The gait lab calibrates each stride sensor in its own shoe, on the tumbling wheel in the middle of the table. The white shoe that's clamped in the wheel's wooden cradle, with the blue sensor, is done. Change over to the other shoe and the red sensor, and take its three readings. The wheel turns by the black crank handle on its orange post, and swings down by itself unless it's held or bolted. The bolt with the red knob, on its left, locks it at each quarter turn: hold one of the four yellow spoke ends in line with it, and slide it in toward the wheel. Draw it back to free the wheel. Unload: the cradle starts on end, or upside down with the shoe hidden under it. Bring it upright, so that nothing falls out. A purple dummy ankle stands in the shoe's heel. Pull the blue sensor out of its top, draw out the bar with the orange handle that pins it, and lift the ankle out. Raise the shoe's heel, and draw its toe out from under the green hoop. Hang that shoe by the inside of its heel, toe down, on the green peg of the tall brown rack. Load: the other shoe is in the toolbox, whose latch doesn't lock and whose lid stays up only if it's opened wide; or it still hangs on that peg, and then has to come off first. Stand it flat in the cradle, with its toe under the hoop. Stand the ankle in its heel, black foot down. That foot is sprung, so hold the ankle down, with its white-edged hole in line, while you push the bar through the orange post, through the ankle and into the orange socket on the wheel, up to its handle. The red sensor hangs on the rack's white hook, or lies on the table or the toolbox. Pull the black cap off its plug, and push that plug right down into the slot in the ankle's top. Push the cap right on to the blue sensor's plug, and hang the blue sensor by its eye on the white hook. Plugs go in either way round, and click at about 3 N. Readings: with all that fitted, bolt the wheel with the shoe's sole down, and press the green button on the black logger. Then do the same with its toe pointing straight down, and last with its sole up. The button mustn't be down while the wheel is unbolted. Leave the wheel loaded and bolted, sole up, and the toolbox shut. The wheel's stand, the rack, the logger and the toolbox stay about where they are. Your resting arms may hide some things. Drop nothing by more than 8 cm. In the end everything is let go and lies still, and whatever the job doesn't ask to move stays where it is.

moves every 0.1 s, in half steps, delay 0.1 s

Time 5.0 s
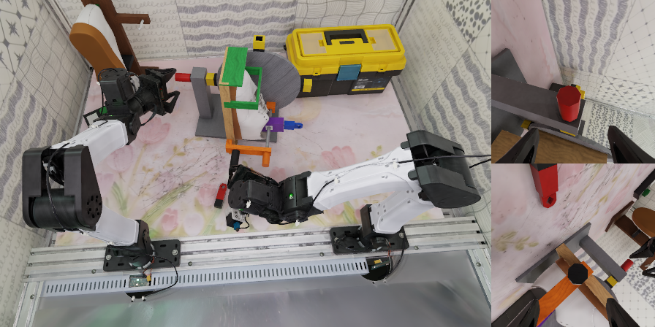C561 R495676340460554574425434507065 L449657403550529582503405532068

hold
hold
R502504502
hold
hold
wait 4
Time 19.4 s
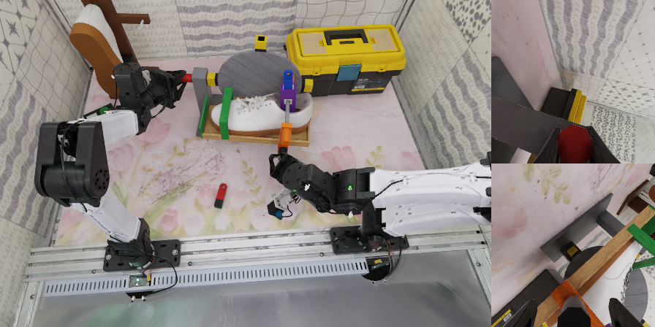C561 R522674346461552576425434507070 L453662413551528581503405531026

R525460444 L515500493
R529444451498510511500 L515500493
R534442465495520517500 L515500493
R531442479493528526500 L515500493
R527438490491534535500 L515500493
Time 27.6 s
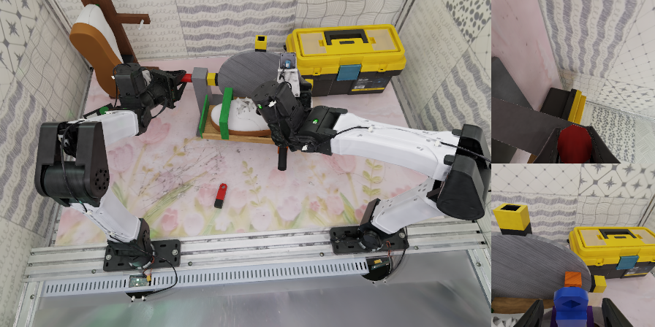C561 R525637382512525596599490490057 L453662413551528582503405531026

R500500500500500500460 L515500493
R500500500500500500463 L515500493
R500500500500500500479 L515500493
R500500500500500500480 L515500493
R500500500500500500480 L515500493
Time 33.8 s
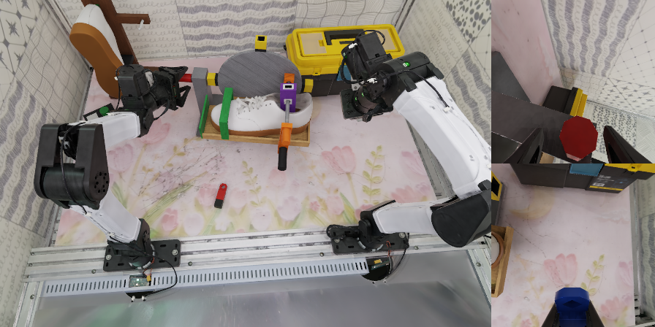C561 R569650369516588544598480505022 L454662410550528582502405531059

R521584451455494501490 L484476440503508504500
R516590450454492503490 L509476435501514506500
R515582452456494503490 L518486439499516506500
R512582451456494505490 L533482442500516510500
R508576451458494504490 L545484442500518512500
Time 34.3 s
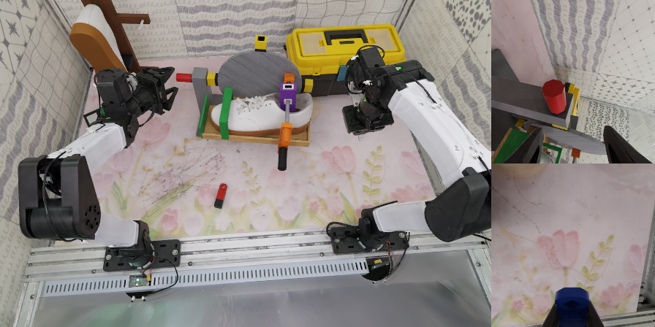C561 R573664363513596524598484512022 L449652400550525583504404526059

R510580449456496505490 L555484440499518515500
R506582448456496507490 L563482438501518514500
R502582449456498507490 L563486440501514516500
R499578447457498509490 L560490443499512516500
R495578446457498509490 L560494443500510518500
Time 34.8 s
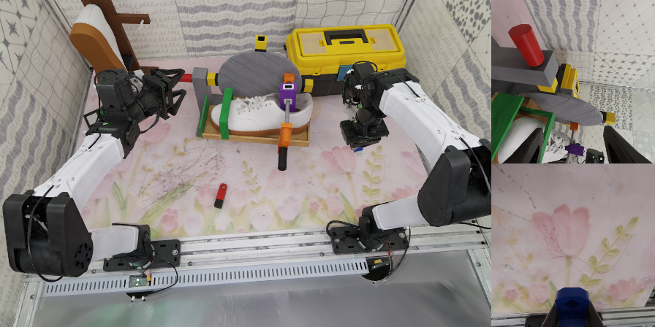C561 R574678358511599503598489517022 L460643388557524579513403521059

R493576444457500509490 L558498445500510518500
R491574445457500509490 L557496450502510520500
R494570450463502508490 L557496452504508520500
R497568456471502508490 L560494453506508519500
R498564460477502507490 L560490453508506517500
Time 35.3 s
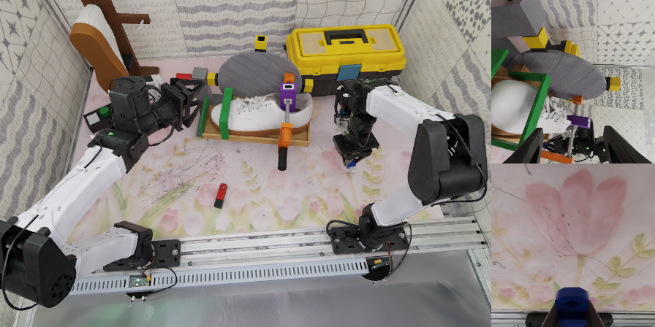C561 R573692353507598483598496520022 L474640375562528573523404517059

R499552465480502504490 L558490455508506517500
R500542471484502503490 L558492455509504516500
R503534473486502503490 L559492457510504518500
R504532469486502503490 L559496457509504516500
R503532467486502501490 L557498458509504516500
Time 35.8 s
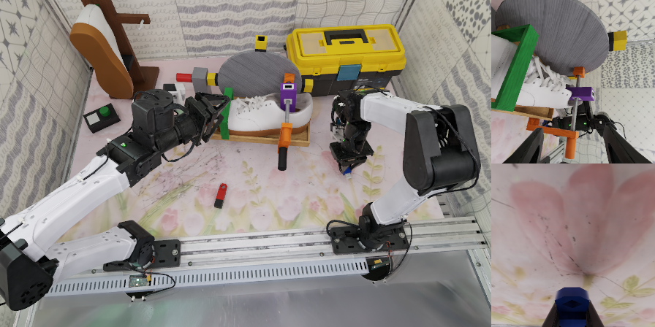C561 R572700353506598481598498520022 L488639363567531568533406510059

R505530464484502501490 L555500460511504516500
R505530464484504501490 L557504458511504516500
R505530464484504501490 L559510459511504514500
R505530462484504501490 L559514459511504514500
R505522462484502501490 L558516462511502512500
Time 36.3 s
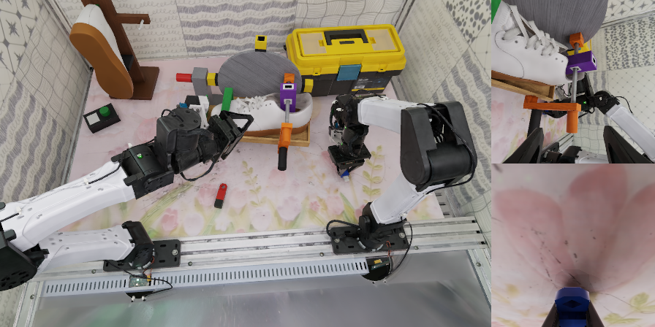C561 R572705353505598481598499520022 L501641351570534563541409503059

R507516462484502499490 L552514467512502510500
R507510462484504499490 L547512472512500508500
R506508460484504499490 L539510480509500506500
R506508458482502500490 L528508488509498504500
R508506458482502500490 L525508503506498501500
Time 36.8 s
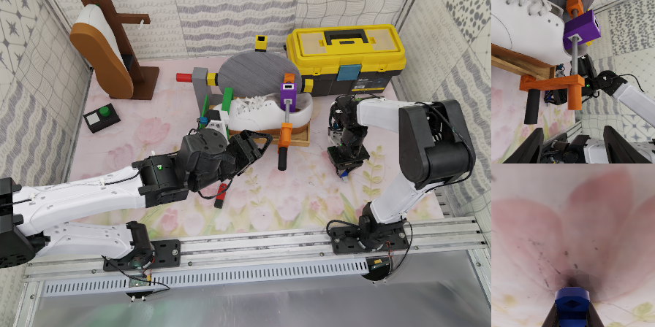C561 R572706353505598482598499520022 L510645342570536561547412498059

R507504462484502499490 L527506513506498501500
R505504466485502499490 L529510514
R505504473487502498490 L529508512
R504504481492502500490 L529500510506502499500
R502504481492502500490 L529496510505502497500
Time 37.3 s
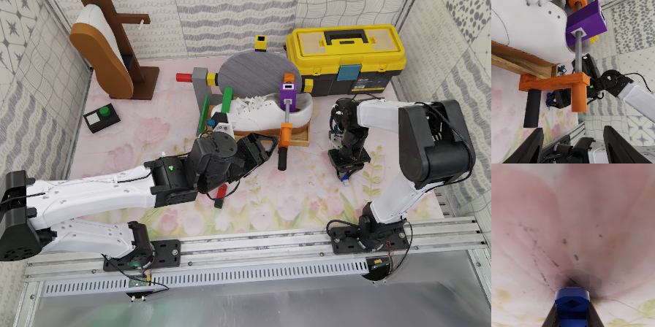C561 R572707351505597478598499519022 L513648343569537562549413498059

R502504481492502500490 L529496510505502497500
R502504481492500500490 L527494511505502497500
R502504481492500500490 L522490508505502497500
R502504481492500500490 L518488507505502497500
R504504481492500500490 L516486507505502497500
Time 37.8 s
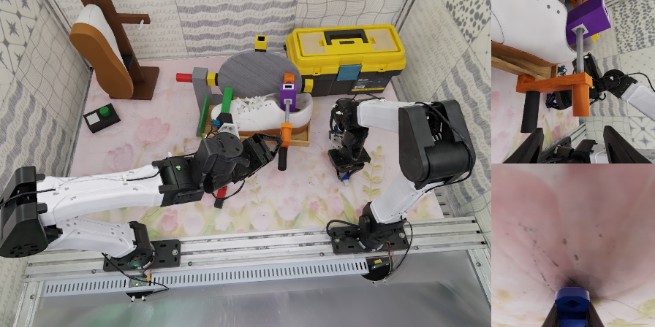C561 R572707351505597478598499519022 L515649344569537562549413497059

R502504481492500500490 L515488505
R502504481492500500490 L515488505
R502504481492500500490 L515490505
R504504481492500500490 L513490503
R502504481492500500490 L507494503
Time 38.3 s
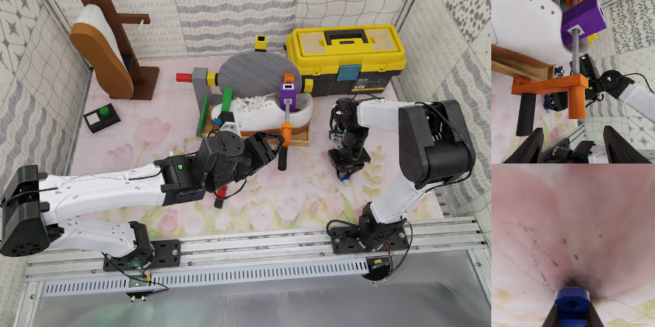C561 R572707351505597478598499519022 L516649344570536562548413496059

R502504481492500500490 L504496499
R502504481492500500490
R502504481492502500490
R502504481492500500490
R502504481492500500490
R502502491496500499490
R500500502500500500490
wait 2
R500500500500500500514
R500500500500500500505
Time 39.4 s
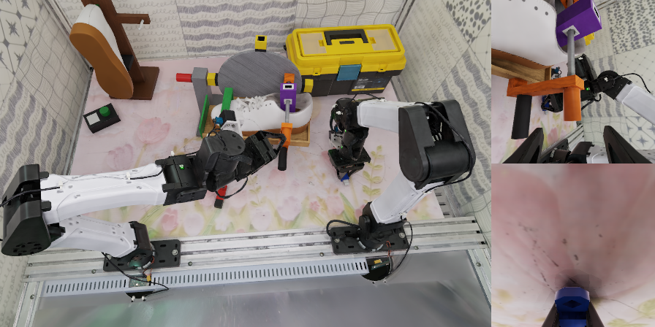C561 R572707351505597478598500519022 L517648345570534562548412495059

hold
R504502501502500498495
hold
hold
hold
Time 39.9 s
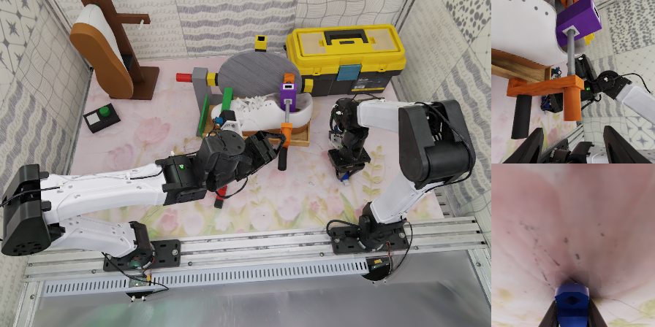C561 R572707350504597478598500519026 L517648345570534562548412495059

R500500502500500500525
R500500502500500500525
R501500504502500500514
R503502504
R503502504
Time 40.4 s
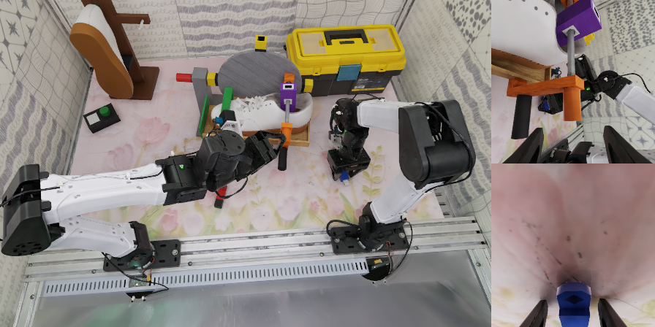C561 R572707350504597477598501519050 L517648345570534562548412495059

R503502504
R503502504
R503502504
R503502504
R503502504
R503462504
R503422504
R505388524509494506500
R506370548520488516500
R507376556525480523500
R504386552526472529500
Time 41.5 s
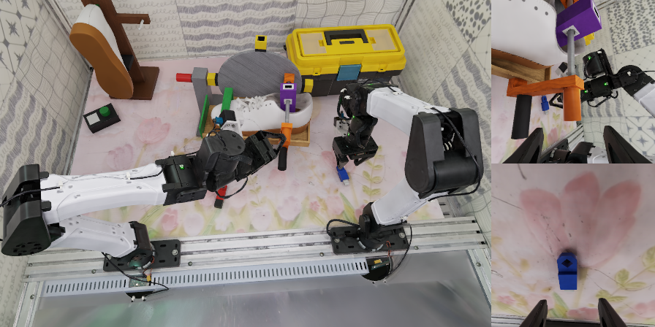C561 R574693355501599484598502520050 L517648345570534562548412495059

R494394550527466533500
R486394554530462537500
R478396551532460538500
R471398549534458538500
R464404544534456538500
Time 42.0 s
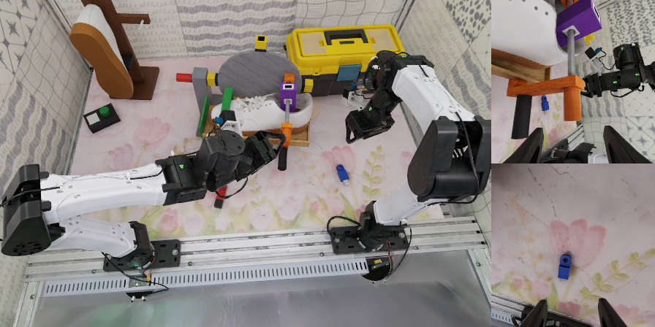C561 R575676366485599498592514536050 L517648345570534562548412495059

R457406541534454538500
R453410540534454538505
R450414537534456538505
R446418534534456538500
R443418530536456536500
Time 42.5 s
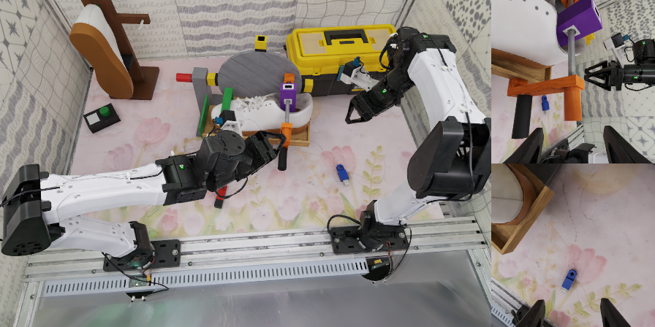C561 R571662374466593510577522560054 L517648345570535562548412495059

R439418529536454536500
R438420525536454538500
R433422522536454538500
R430422516538456537500
R425422513538456537500
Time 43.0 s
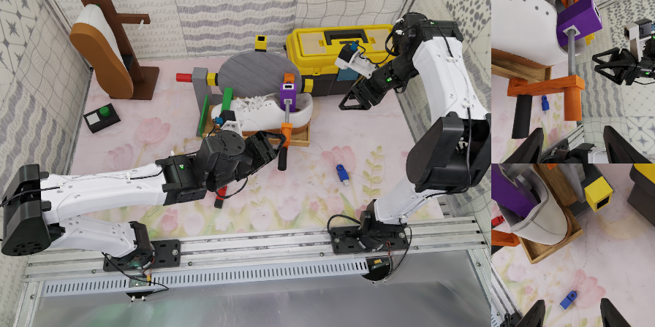C561 R563652378447584514555522580054 L517648345570535562548412495059

R420420510540456537500
R416422509539454539500
R414424507539454539500
R415426505539458539500
R420430500536462536500
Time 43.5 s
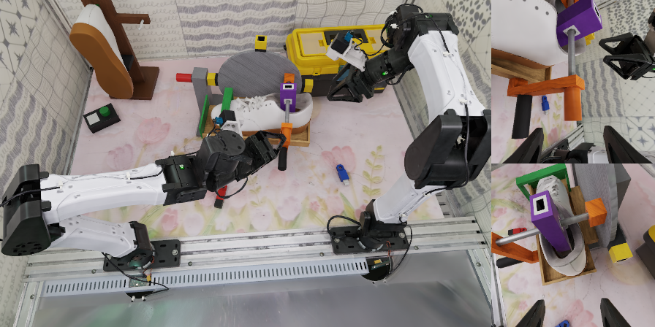C561 R551643380430570512531514594054 L517648345570535562548412495059

R433434501533468532500
R442448504528478527500
R448462506522484520500
R454472505518488517500
R460476502513492516500
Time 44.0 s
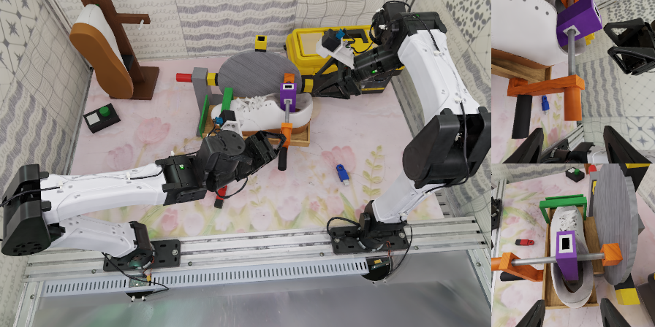C561 R541639380421561509515505599054 L517648345570535562548412495059

R465476501511494514500
R467474501511496514500
R467470499511496512500
R467470497511496512500
R473466495511496512500
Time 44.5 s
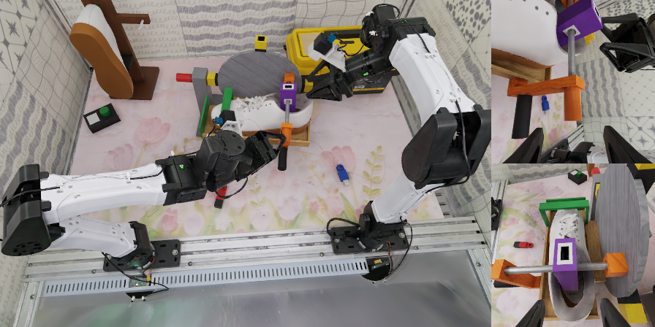C561 R538642381420560508513505599054 L517648345570535562548412495059

R480466494511496512500
R484464493511496512500
R484462493508496511500
R486462491508496511500
R486462491508496511500
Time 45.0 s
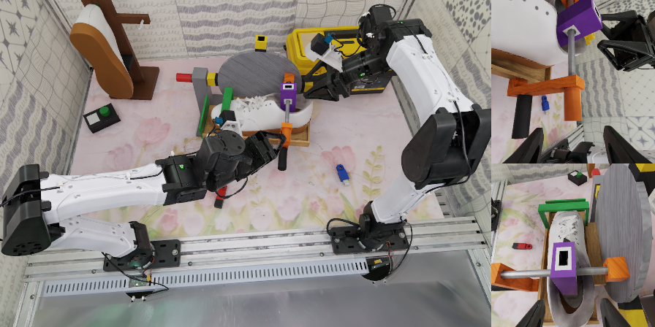C561 R536642381420559508513504599054 L517648345570535562548412495059

R486462493510496510500
R489470494508498509500
R494480499505498505500
R496490503
R499498504
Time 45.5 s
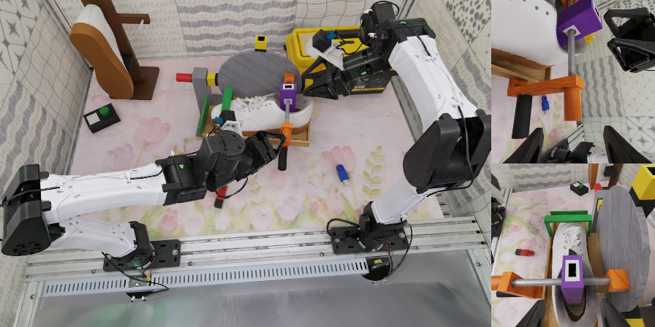C561 R535637380417555509511501599054 L517648345570535562548412495059

R501504504
R500508502
R500508502
R500506502
R500506502
R500506502
R502506502
R502504502
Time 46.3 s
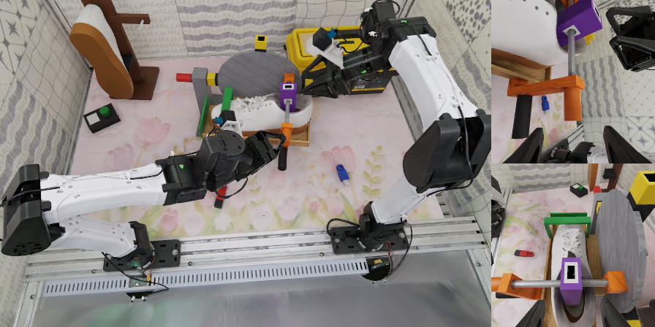C561 R534637380417554509511501599055 L517648345570535562548412495059

hold
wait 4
R485512499503500493500 L511506514502498500493
R469522500502500487500 L521512524502496500493
R471522498502502487500 L523508522
R474528501500504490500 L522498526505496495500
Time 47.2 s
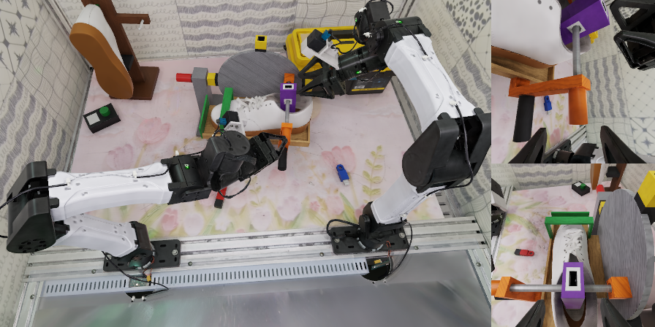C561 R531638380418556507509500600055 L519651346569537562550414496053

R483530508498508492500 L520486527506496491500
R481526506501506494500 L520484529506496491500
R487516505501506496500 L515486522505498493500
R491514504502504498500 L512486518505498493500
R491514504 L511486516505500493500
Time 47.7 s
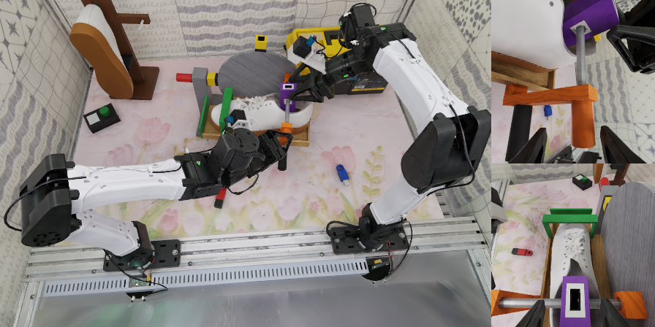C561 R527642380420559507509501600055 L522653349568537563550413497053

R488518502 L514490518505500495500
R486518501 L514492520505500495500
R486518503 L514490518505500495500
R490514502 L511488516505500495500
R495512503 L508486511505500495500
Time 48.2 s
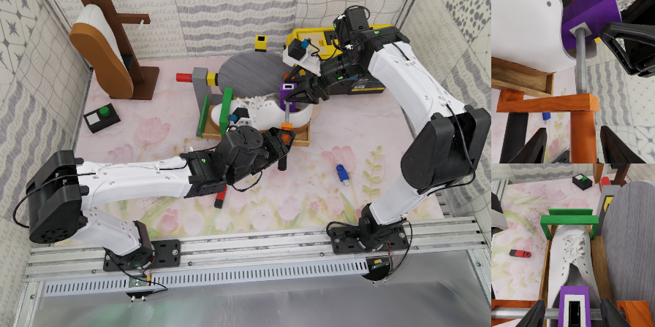C561 R524644380420559507509500600055 L524654351568536564549413497053

R498510502 L506486509505500495500
R500508500 L504486507505500497500
R502510500 L504488507
R502510498 L504490507
R502506498 L502490508
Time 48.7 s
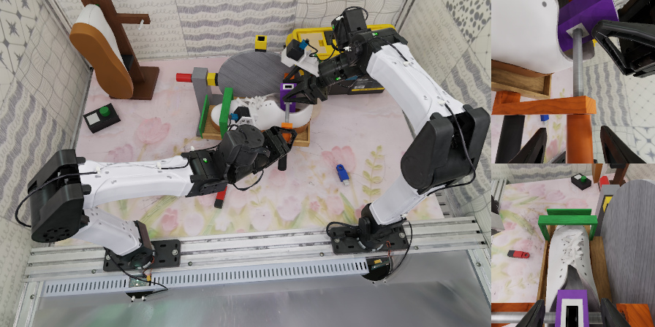C561 R524644381420559507510500600055 L525653352568536564549413497053

L501492506
R500494498 L501492504
R500492498 L502494502
R500496498
hold
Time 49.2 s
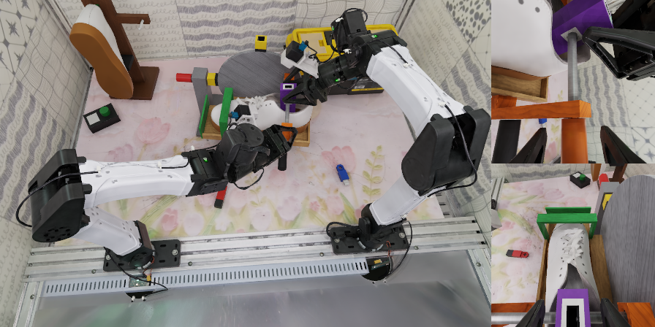C561 R524645381420560508511500599055 L525652352569534565548412495053

hold
hold
R500500500500500500460 L498502500498500500460
R500500500500500500460 L498502500498500500460
R500502500500500500465 L498502500498500500467
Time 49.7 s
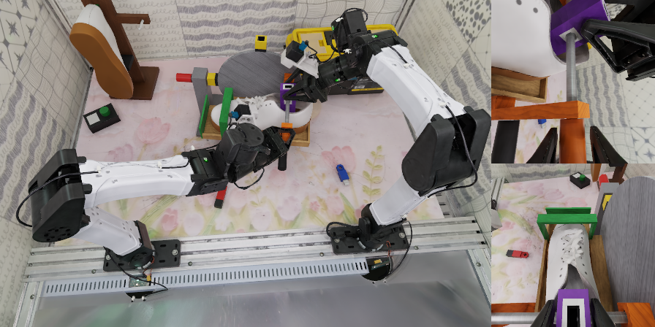C561 R524645381420560509511500599030 L525652353568534565548412495028

R502500500500500500477 L500498500500500498479
R502500500500500500477 L500500500500500498479
R500500500500500500477 L500500498500500498480
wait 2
L498500470
L494500442
L490502418
L486500403
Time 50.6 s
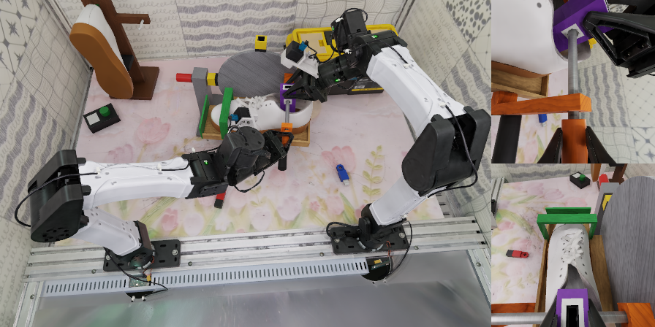C561 R524645381420560509511500599024 L525652349568534565548412495021

L486500403
L487500405
L486500411
L488500421
L489500435
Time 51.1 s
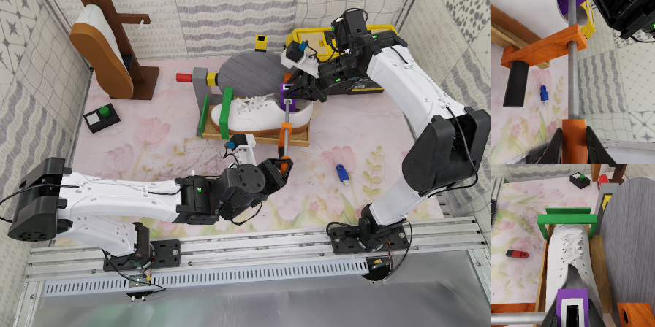C561 R524645380420560509511500599024 L523652333568533566548412495021

L489500457
L490500463
L491500465
L490500463
L489500466
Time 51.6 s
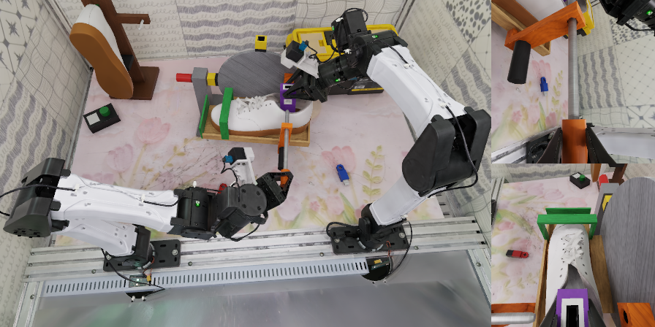C561 R524645380420560509511500599024 L523652324568533566547412496021

L490500469
L490500471
L490500471
L490500473
L490500480
